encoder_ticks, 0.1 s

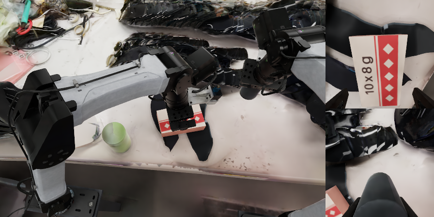R joints 18 100 85 -60 7 23, 370 -202 152, 28 -4 -96, -11 -99 1, 52. L joints -46 115 94 -62 2 24, 278 -3 95, 5 -10 -99, -95 -32 -2, 92. Camera 6 -11 699, 42 9 -90, 14 -99 -3
2254,3186,3019,1363,2130,2313,52,1519,3359,3119,1339,2070,2324,92

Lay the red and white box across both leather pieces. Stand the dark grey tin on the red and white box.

2254,3186,3019,1363,2130,2313,46,1521,3337,3136,1317,2067,2321,93
